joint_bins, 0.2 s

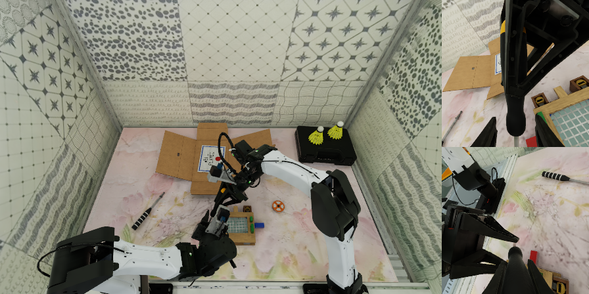R joints 37 118 96 -59 -58 -51, 250 60 157, -46 72 -52, 87 25 -43, 24. L joints -75 78 26 11 -63 -16, 217 79 128, 94 -10 -32, -21 -91 -35, 41. Camera -109 49 882, 64 1 -77, 0 -100 0

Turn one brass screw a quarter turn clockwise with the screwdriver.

128 128 129 128 128 128 0 104 121 140 68 113 83 115
